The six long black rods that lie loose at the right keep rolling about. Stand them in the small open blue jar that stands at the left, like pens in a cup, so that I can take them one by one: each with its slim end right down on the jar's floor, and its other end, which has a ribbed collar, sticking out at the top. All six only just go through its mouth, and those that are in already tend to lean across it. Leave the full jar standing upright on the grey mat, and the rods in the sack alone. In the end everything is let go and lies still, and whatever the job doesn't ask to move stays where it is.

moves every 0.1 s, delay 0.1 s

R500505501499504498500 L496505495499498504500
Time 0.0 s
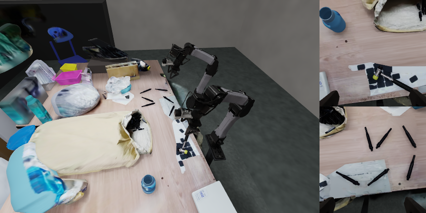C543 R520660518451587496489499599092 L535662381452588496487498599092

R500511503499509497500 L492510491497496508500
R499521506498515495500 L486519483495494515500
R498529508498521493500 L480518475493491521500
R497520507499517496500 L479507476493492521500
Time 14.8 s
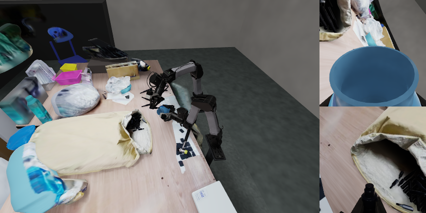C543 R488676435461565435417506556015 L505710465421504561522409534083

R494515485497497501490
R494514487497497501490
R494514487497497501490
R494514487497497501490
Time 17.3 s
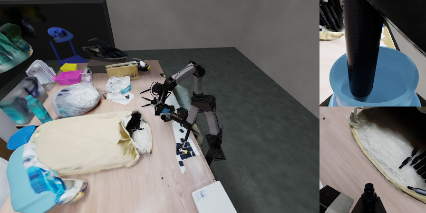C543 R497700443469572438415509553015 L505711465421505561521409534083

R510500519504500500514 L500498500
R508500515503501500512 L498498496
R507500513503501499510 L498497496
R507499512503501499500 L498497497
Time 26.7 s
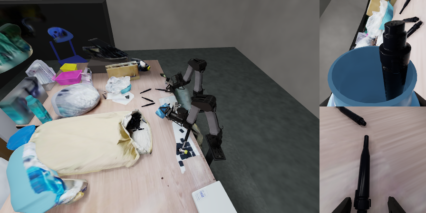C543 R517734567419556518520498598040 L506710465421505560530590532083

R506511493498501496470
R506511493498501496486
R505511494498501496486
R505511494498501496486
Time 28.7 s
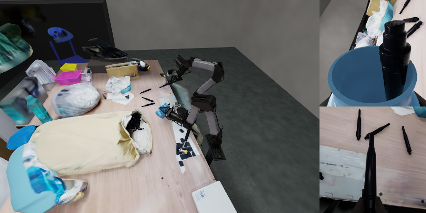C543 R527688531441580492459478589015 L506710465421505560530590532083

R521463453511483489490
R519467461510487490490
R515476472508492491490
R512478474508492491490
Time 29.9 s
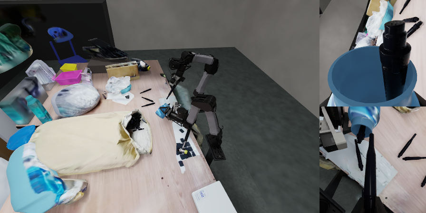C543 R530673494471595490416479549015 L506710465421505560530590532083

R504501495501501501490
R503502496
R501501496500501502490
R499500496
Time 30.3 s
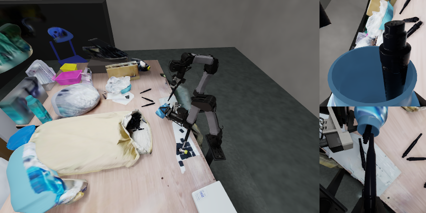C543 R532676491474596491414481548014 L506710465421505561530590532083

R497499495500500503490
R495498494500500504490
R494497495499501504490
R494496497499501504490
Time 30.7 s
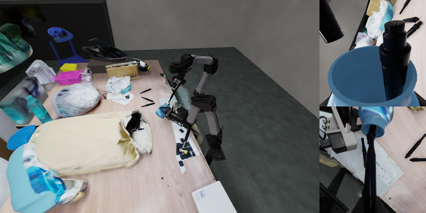C543 R533678489476597492413482546014 L506710465421505561530590532083

R494494499499502504490
R495494500499502505490
R495493500499501505490
R496493499498501505490
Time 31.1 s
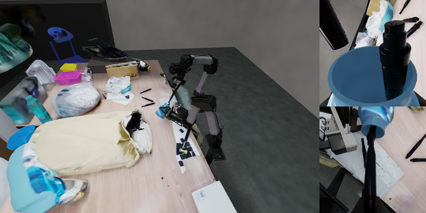C543 R532679489475597493414481547014 L506710465421505561530590532083

R497493500498501504490
R498494500499501503490
R499494500
R500494501
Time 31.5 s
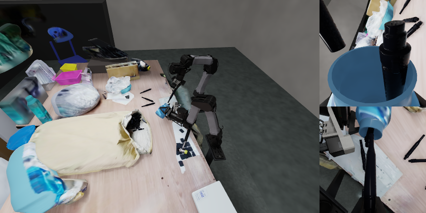C543 R532678489474596492414480547014 L506710465421505561530590532083

R500494500
R500495500
R499496500
R499497500
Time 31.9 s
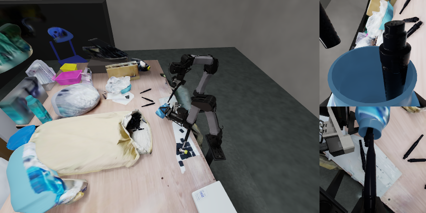C543 R532678489473596492415480548014 L506710465421505561530590532083

R499498500
hold
hold
hold
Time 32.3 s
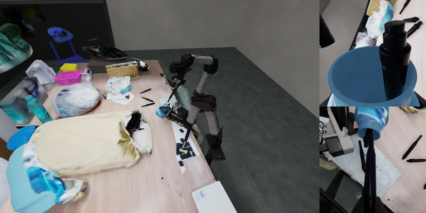C543 R532677489472596492415479548014 L506710465421505561530590532083

R503507503
R505515505
R503521503
R500526498
R493526493498499501490
R490527490495499503490
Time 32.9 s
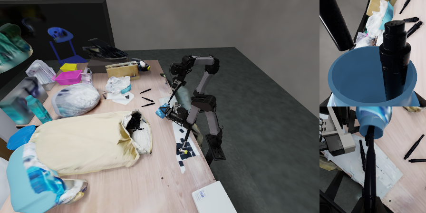C543 R533681490471595492415478548014 L506710465421505561530590532083

R491530491490500508490
R492530491485500512490
R489527485486499509490
R482523479490499505490
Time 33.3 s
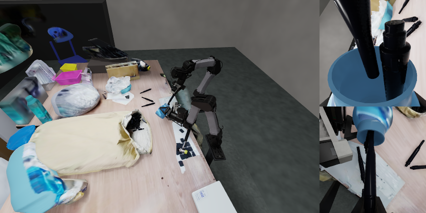C543 R531689488463592485417474550014 L506711465421505560530590532083

R474523470495498501490 L499498500
R472526465497499498490 L499498500
R476526466499499497490 L499498500
R478521473 L499498500
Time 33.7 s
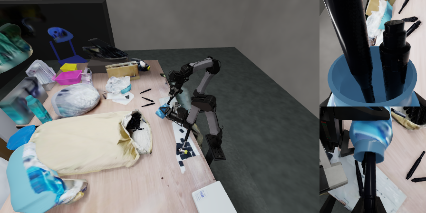C543 R525695481462590481417475549014 L506711465421506560531590532083

R483511484499502501514 L499498500
R487503491499502502512 L499498500
R491500495499501502510 L500498500
R494502496
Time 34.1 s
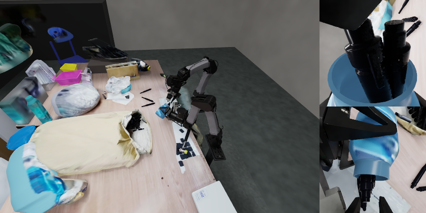C543 R522698476463591481417476550026 L506711465421506560531590532083

R495504497
R496504497
R498495508
R500485518499501500500
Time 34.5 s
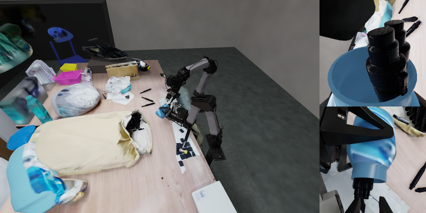C543 R521698476462590481417476550026 L506711465421506560531590532083

R496484531496502501500
R496489542494503501500
R498494544492501500500
R504499527493497499500
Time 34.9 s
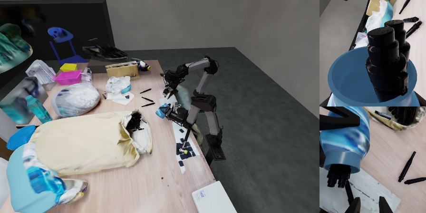C543 R515694487456588482423474558026 L506710465421505561530590532083

R503506522492495499500
R501510523491495499500
R496511530490497500500
R496509521491497501500
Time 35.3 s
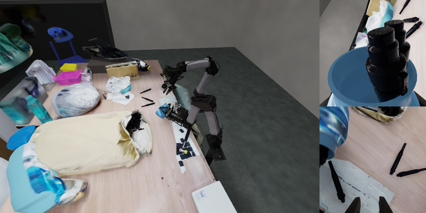C543 R512693501454586479427476564026 L506710465421505561530590532083

R494512517491495501524
R491516519490495501524
R488518527489497501513
R492515520491497501500
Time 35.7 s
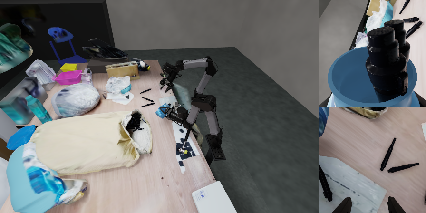C543 R508695510451584476429478567049 L506710465421505561530590532083

R491513517491495502500
R489511519490495504500
R485512526489497504500
R487507520491497504500
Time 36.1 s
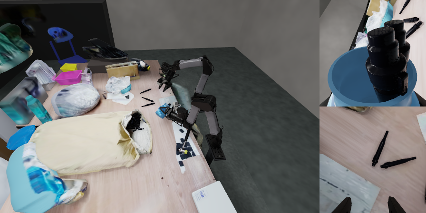C543 R504700520451583472431483570050 L506710465421505561530590532083

R485502519491496506500
R482501521491497507500
R480505529490498507500
R486505521491498506500
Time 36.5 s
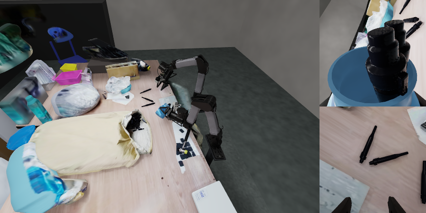C543 R499703530449580469433485573050 L506710465421505561530590532083

R486505519491498506500
R484504520490498507500
R480507528489499507500
R486506522490499506500
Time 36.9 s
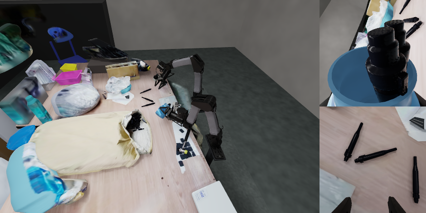C543 R494707540445577467436487576050 L506710465421505561530590532083

R487507520490499506500
R486506521489499507500
R481509528488500507500
R487508521490499506500
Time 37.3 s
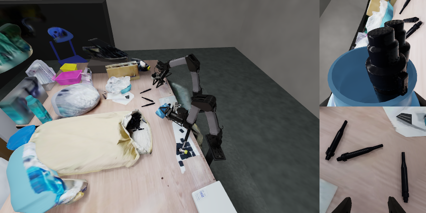C543 R488710550442573465439490579050 L506710465421505561530590532083

R488510519489500506500
R487510519488500507500
R485512523487501507500
R489512520488501506500
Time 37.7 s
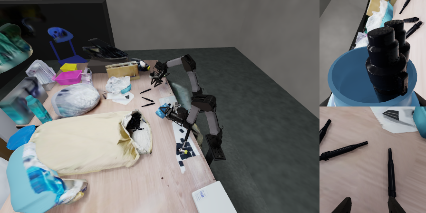C543 R483715559438569462442492581050 L506710465421505561530590532083

R493512513489500505500
R494510507490499505500
R495510505491499505500
R497510504491499504500
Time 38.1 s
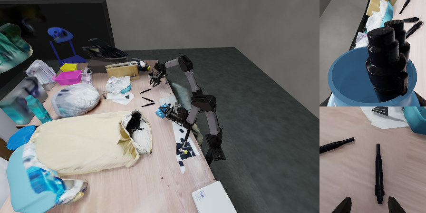C543 R479721566435566461444495583050 L506710465421505561530590532083

R499508504492500504500
R499506503492500503500
R500505502492499503500
R500506502492499503500
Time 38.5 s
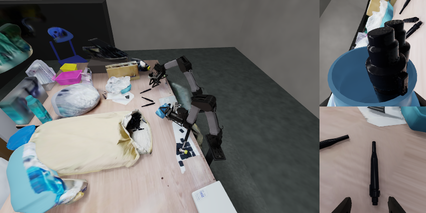C543 R478723567435564461445495583050 L506710465421505561530590532083

R501507502492499503500
R502507501492499502500
R503504499492499502500
R503501498493499503500
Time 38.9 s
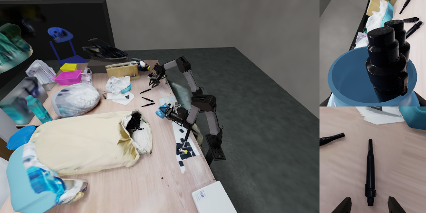C543 R477725569434564460445496584050 L506710465421505561530590532083

R504500496493499503500
R504500496493499502500
R505501495492499502500
R505501495492499502500
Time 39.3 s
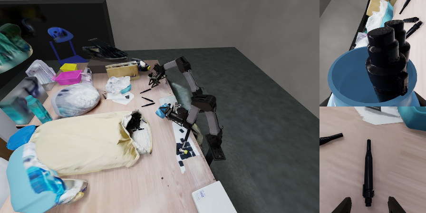C543 R477725570433563460445495583050 L506710465421505561530590532083

R505502495493499501500
R505503495494499500500
R504504494496499499500
R503503495497499499500
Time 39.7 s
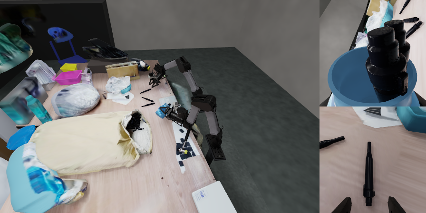C543 R477724570432560457445497584050 L506710465421505561530590532083

R503503496
R503503497
R503503497
R503504498
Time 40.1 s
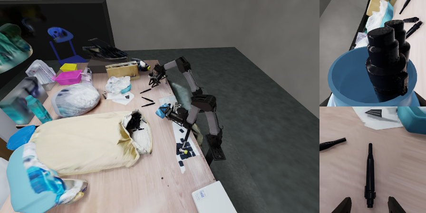C543 R477724569432559456445498583050 L506710465421505561530590532083

R502503498
R502503499
R501502499
hold
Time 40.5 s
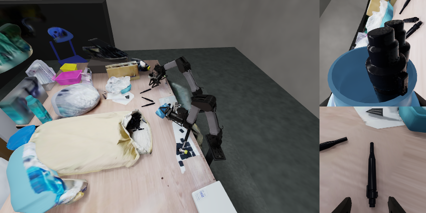C543 R478725569432559456445499583050 L506710465421505561530590532083

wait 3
R497510500
R493520500
R493524500501499500500
R493521501
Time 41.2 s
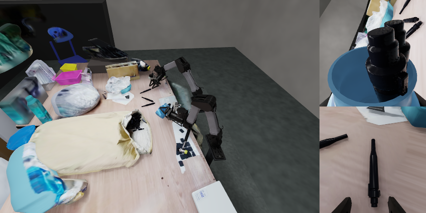C543 R478729568434560454445502583050 L506710465421505561530590532083

R493512503503500502500
R492506504504500504500
R491506504505499504500
R492508504504499503500
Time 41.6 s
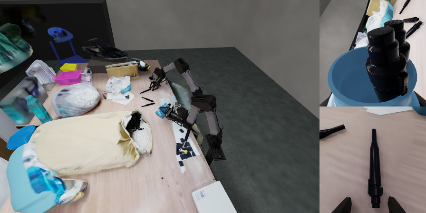C543 R478734568435560454445504583050 L506710465421505561530590532083

R493509503504500503500
R494512503503500502500
R495512502503500501500
R496511502
